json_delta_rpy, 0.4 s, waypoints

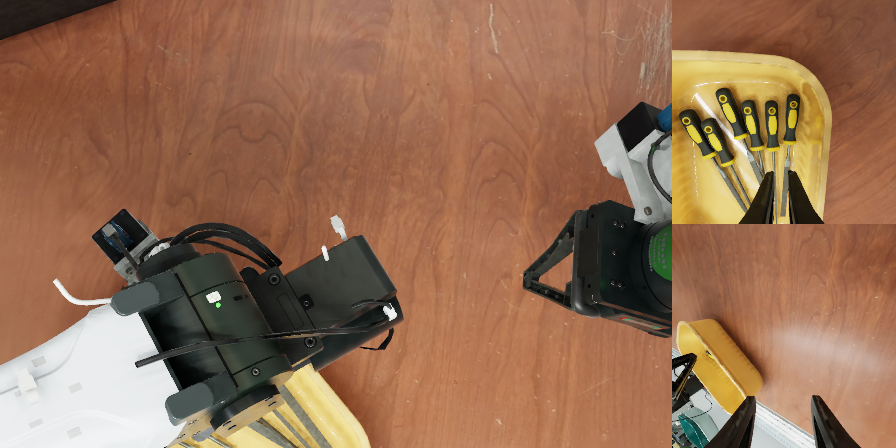R 309 -132 127, -3 50 -87, 4 -86 -50, 42. L 233 103 92, 19 18 -97, 80 -60 5, 11. Camera 144 0 756, 28 5 -96, 18 -98 0

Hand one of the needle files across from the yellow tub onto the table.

{"right": {"position": {"x": -10.5, "y": 11.0, "z": 5.4}, "rotation": {"roll": 2.4, "pitch": 5.4, "yaw": 1.3}, "grip": 0.45}, "left": {"position": {"x": -11.2, "y": 5.9, "z": -19.0}, "rotation": {"roll": 2.1, "pitch": 2.5, "yaw": 0.9}, "grip": 0.11}}
